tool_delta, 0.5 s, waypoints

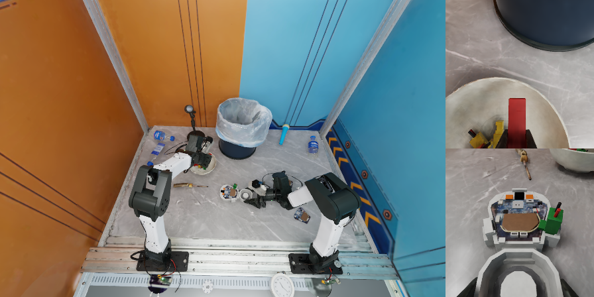R 130 846 400, -90 41 16, 18 2 98, 62. L -73 785 580, 32 78 54, 86 0 -50, 13. Camera 865, 1 77 64, 100 -1 0

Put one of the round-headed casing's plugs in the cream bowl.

R485505498496494506459 L500500500500500500525
